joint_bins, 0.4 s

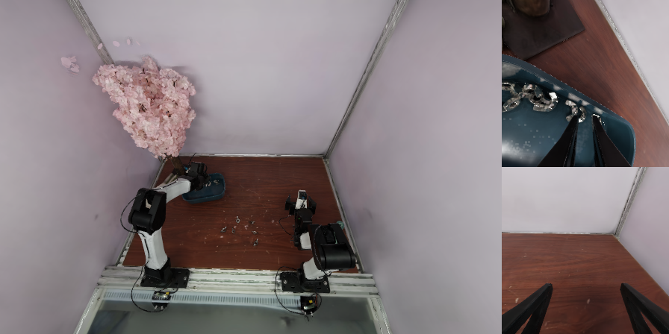R joints 3 89 11 68 10 -1, 363 -318 111, 97 -13 -22, -12 -99 7, 93. L joints -12 115 76 -12 -11 -59, 503 223 67, 63 3 -78, 60 -66 46, 21. Camera -101 -86 930, 63 3 -77, 3 -100 -1

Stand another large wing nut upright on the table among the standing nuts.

128 128 128 128 128 128 253 129 131 126 134 129 129 59
